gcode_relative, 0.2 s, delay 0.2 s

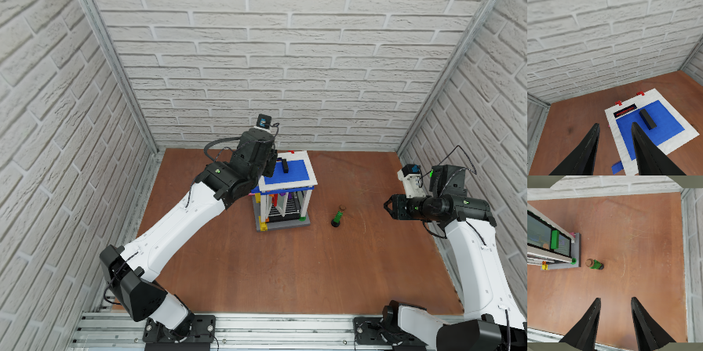R 289 -319 244, 55 15 -82, 8 -99 -12, 39. L 385 75 372, 88 -16 -45, -24 -97 -10, 40. Camera -121 68 897, 62 0 -78, 1 -100 1

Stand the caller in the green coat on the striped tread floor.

T1 G91 G1 X-11.5 Y-5.8 Z11.4 A-1.7 B0.4 C-3.1 S40.0
T2 G91 G1 X-3.1 Y-27.3 Z-2.8 A-0.9 B-2.0 C-1.9 S40.1
